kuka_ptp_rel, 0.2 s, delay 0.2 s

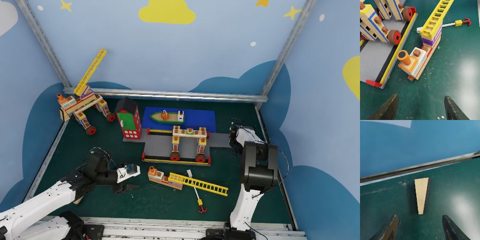R joints -5 113 75 -58 47 99, 315 -464 64, -16 -72 -67, -98 21 1, 57. L joints -31 59 28 -16 31 36, 194 92 109, 25 -74 -62, -97 -24 -11, 61. Camera -115 -76 901, 62 -1 -78, 3 -100 3

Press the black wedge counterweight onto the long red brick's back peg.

R: PTP_REL {A1 -1.04, A2 0.32, A3 -2.52, A4 4.90, A5 0.07, A6 -2.55}
R: GRIP(57.6)
L: GRIP(61.9)
